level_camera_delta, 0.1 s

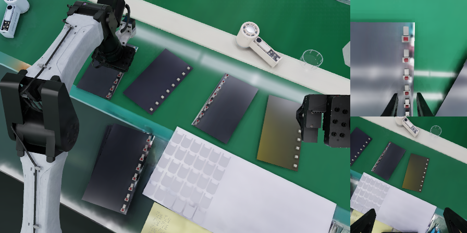R 248 391 159, 2 89 46, 100 -1 -3, 95. L -158 678 430, 5 99 14, 93 0 -37, 28. Camera 699, 0 93 37, 100 0 0

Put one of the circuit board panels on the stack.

L501506504501499500499
